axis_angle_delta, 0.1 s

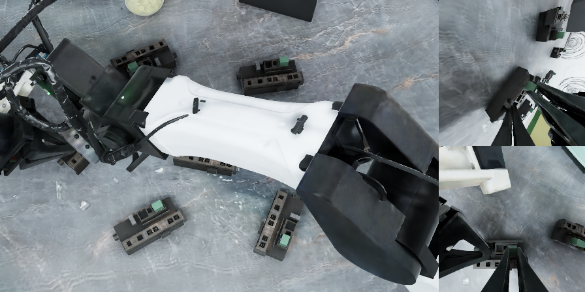R 298 174 47, 36 43 -83, 78 -63 1, 13. L 264 206 35, 13 -71 -69, 24 -65 72, 0. Camera -5 -1 701, 37 -1 -93, 0 -100 1

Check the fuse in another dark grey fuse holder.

right position: 0.6 1.1 7.7; rotation: 0.85 -0.53 0.00 6.4; gripper: 0.5
left position: -1.7 1.1 -2.2; rotation: 0.79 0.62 0.00 6.3
